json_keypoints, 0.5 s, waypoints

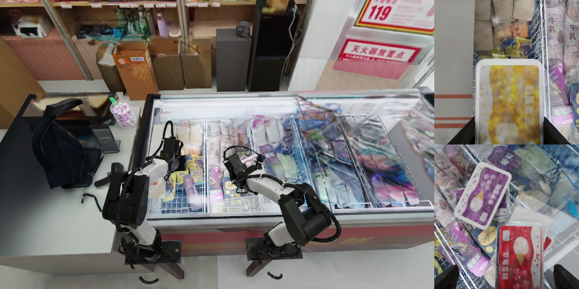R 278 -160 66, 49 -28 -83, -62 -77 -11, 93. L 368 163 52, 52 -3 -85, 0 -100 3, 60. Camera -182 -7 991, 57 -2 -82, -3 -100 0
{"right": {"points": [219.9, -126.4, 165.0, 313.7, -116.1, 71.7, 242.9, -203.9, 59.7]}, "left": {"points": [305.4, 165.8, 154.2, 368.0, 122.6, 53.1, 368.1, 202.5, 50.6]}}

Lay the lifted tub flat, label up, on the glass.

{"right": {"points": [214.7, -130.5, 160.9, 306.6, -127.6, 65.1, 233.0, -214.4, 59.6]}, "left": {"points": [303.7, 166.1, 142.9, 366.6, 126.6, 41.0, 365.8, 204.1, 40.0]}}
